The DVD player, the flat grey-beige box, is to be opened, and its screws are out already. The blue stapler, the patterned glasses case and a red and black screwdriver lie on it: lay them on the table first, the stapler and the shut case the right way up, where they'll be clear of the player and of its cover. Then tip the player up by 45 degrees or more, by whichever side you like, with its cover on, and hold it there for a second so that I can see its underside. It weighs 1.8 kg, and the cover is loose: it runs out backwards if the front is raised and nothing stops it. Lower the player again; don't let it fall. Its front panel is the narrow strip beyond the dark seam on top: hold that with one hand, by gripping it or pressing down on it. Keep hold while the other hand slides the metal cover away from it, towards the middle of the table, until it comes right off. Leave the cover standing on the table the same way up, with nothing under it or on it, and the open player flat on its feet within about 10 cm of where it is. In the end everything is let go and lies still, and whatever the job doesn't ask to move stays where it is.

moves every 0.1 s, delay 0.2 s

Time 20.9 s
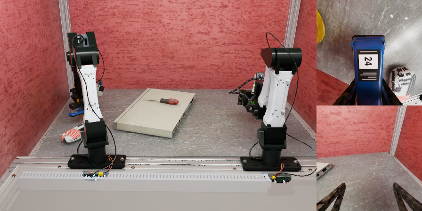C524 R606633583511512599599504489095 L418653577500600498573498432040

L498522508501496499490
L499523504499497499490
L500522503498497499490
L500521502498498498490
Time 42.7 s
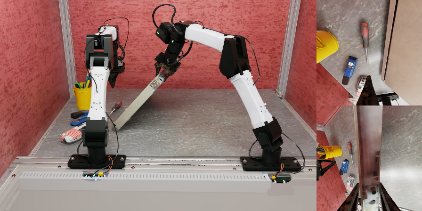C524 R503614580465588530586544473038 L449630597500600499595500468000

R501497503
R501497503
R501497503
R501497503
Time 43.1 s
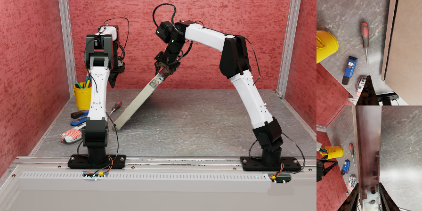C524 R502614581464588531585545473038 L449630597500600499595500468000

R501497503
R501497503
R501498502
R501498502
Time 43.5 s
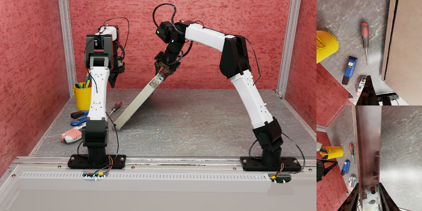C524 R502614581464588531585545473038 L449630597500600499595500468000

R500498501
hold
hold
R504504499501500503490
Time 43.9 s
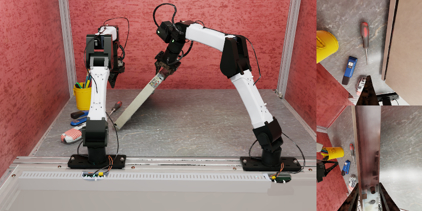C524 R503613581463587532585545473038 L449630597500600499595500468000

R508509497502500506490
R514518495504500511490
R516523494504500515490
R516527494504499517490
R513529494504498518490
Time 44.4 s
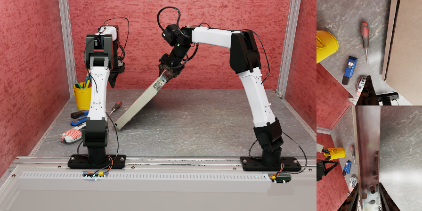C524 R508617580456582537580555474038 L449630597500600499595500468000

R509531495504498518490
R506533495504498519490
R503535496504497519490
R500537496504497520490
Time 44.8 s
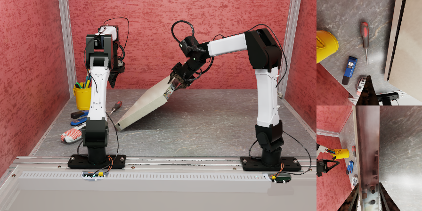C524 R516625578443571542569569477038 L449630597500600499595500468000

R497539497504496521490
R495540497504496521490
R493541496505495521490
R491542495505495521490
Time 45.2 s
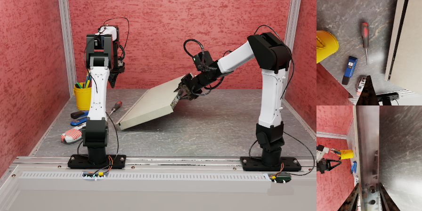C524 R522635577433556548555581481038 L449630597500600499595500468000

R487543497504494519507
R485544496504494517500
R483541494502493511509
R483539490501492507500
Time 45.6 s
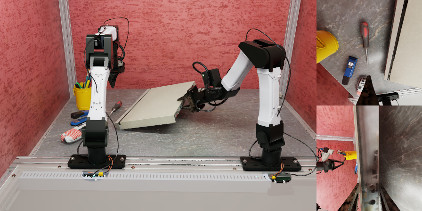C524 R524645579426541553540591485038 L449630597500600499595500468000

R483536487499491504514
R484535485499491502500
R485536483499491501500
R486538482498490499492
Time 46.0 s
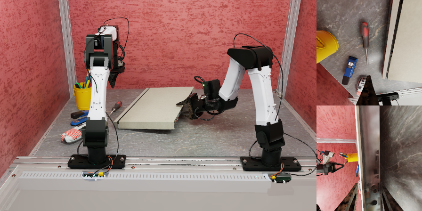C524 R522651581424535555533593486052 L449630597500600499595500468000

R488537480497490498500
R488534479497490498504
R488531479496490498505
R489531479496490497500
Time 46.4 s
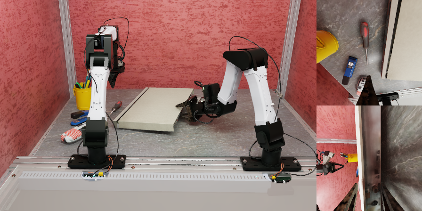C524 R522653582424533556532594488047 L449630597500600499595500468000

R489532478495491496500
R489532478495491496500
R492531480495491496500
R499530478495492495500
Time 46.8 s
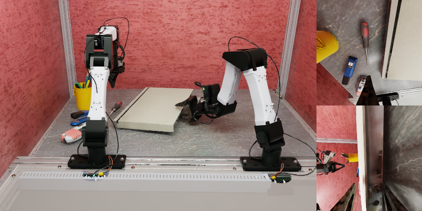C524 R522654582423532555531595489052 L449630597500600499595500468000

R507528475494493494500
R518522473494494495500 L510504496
R528521474493495494500 L519508492
R537517482492497494500 L527510488
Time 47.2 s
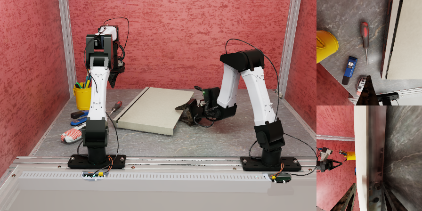C524 R522656578420530552531595493051 L449631597500600499595499468000

R544515492490500494500 L533503489504499500500
R542519501488500494495 L528497494507498500500
R536525502485500493495 L520495499509498499500
R527532500483499493500 L513496502508497499500
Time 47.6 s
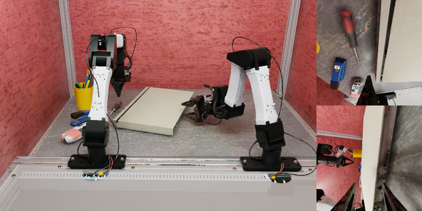C524 R529648579418523553528596501050 L457639591499600491594498467000

R519533501482499493500 L507499503507497499500
R514533501482499494500 L506498504507497499500
R513534501481500494500 L505497503507498499500
R512538498480501493500 L505492504507499499500
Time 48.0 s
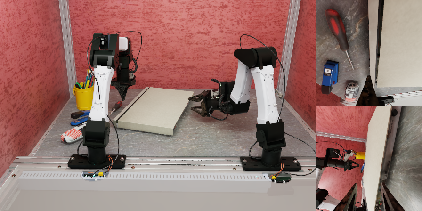C524 R536644584417519552525597506047 L461644589499600493595499468000

R508543495479502492500 L504490505507499499500
R505546493479502492500 L503490505506499499500
R502547493479502492500 L502491503505499499500
R502548493479503492500 L502492502505499499500
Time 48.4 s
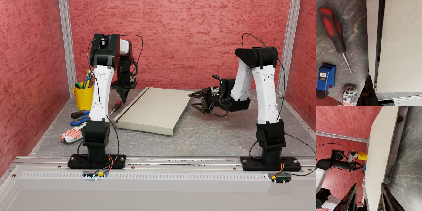C524 R536642587416518551524597507047 L462647590499600495595499468000

R500551493479503492500 L502493502505499499500
R500554492478503491500 L502492502505500499500
R503555493477504491500 L502489503505500499500
R507554493478504491500 L503486503505500499500
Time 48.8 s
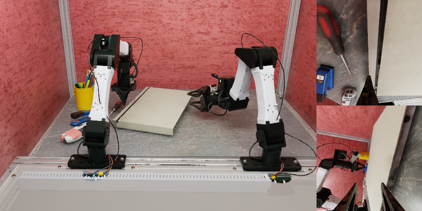C524 R533640587415516550524597509047 L462649589499600494595499469000

R509554493477505491500 L502485503505500499500
R509555493477505491500 L502485502505500499500
R509555493477505491500 L502485502504500499500
R509555493477505491500 L502485501504500499500
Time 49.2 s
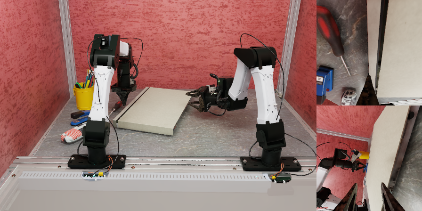C524 R533640587415516550523597509047 L462650590499600495595499469000

R509551492478504492500 L502486501504500500500
R507541491481503493500 L502490501
R506532491484502494500 L501496500
R505526491487501495500
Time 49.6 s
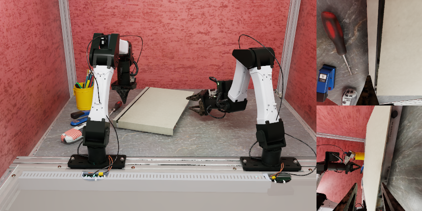C524 R534647587417522551526596501047 L463646590500600499595500468000

R503522491489500496500 L499503500
R503518492491500497500 L499503500
R502514493493499498500 L499502500
R501510494495499498500 L499502500
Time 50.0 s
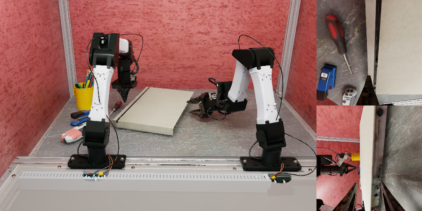C524 R535651587418528550529595494047 L463645590500600500595500468000

R501506496497499499500 L500502500
R501503498 L500502500
R500500500 L500502500
R500498501 L500502500
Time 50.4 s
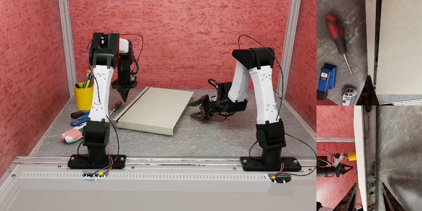C524 R535654585419533549531594488047 L463645590500600500595500468000

R500498501 L500502500
R500498501 L500502500
R499498501
R499498501 L500502500
R499498500 L500502500
R499498501 L500502500
R499498500 L500502500
R499498500
R499498501
R499498501
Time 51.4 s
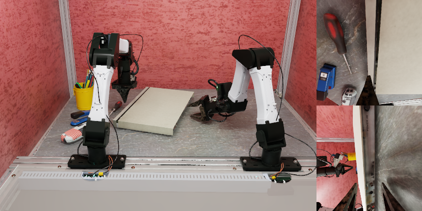C524 R535654585419533548531594488047 L463646590500600499595500468000

R500498501
R495498504 L503506501
R490499507501501500500 L506512501500499500500
R486498510 L505515501
R485498511 L504516500
R490498509 L502513500
R493499508499503500500 L501510500
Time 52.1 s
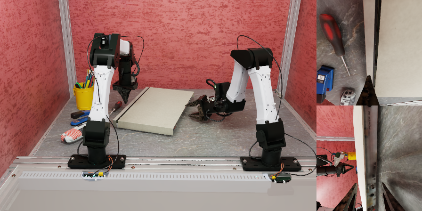C524 R531654586418532547531595490047 L464648590500600499595500469000

R494499507499504500500 L501509500
R493499507498503500500 L501509498
R493499507498503500500 L501510497
R493499507498503500500 L501510497
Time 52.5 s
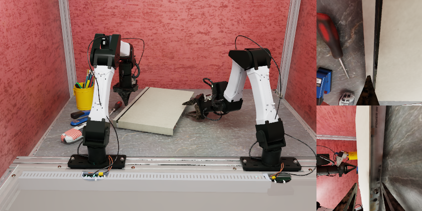C524 R529653587418531547531595492047 L464650591500600499595500469000

R494500505497504499500 L501508498
R496502504497504499500 L501506499
R498502504496504499500 L501505499
R500501504497503500500 L501505498
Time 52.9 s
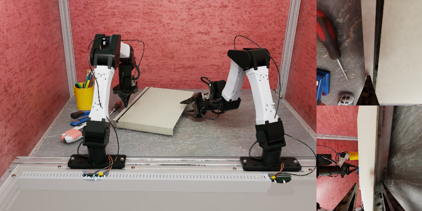C524 R527652588418531547531595493047 L464651590500600499595500470000

R500500505497503500500 L501504498
R500500504498503500500 L500502498
R500500504498503500500 L500502497
R500500503498503500500 L500502497
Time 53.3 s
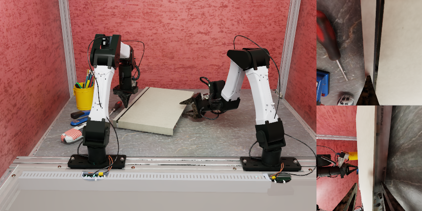C524 R527653588418532548531595492047 L464652590500600499595500470000

L500502497
L500502497
L500502497
L500502497
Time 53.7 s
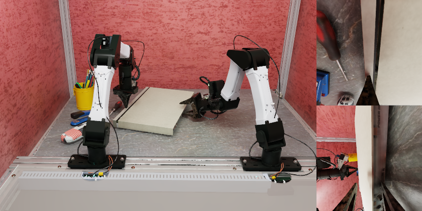C524 R527653589419533549531594489047 L464652590500600499595500470000

R500498500 L500502497
R500498500 L500502497
R500498500 L500502497
R500498500 L500502497
R500498500 L500502497
R500498500 L500502497
R500498500 L500502497
L500502497
R500498500 L500502497
L500502497
L500502497
L500502497
L500502497
L500502497
R500498500501500500460 L500505497
R500498500501500500460 L500507496
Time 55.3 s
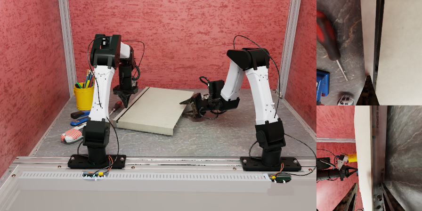C524 R527653589420533549531594488047 L464652590500600499595500470000

R500498500501500500473 L500507496
R498495500502499501492 L500507496
R498496500501499501493 L500507496
R498496500501499501493 L500507496
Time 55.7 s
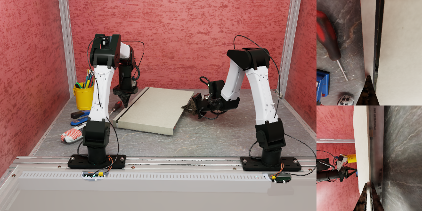C524 R528654589420534550532594487008 L464652590500600500595500470000

R506497497 L500507496
R514499495 L500507496
R527500491 L500507496
R537503486 L500507496
R549506483 L500507496
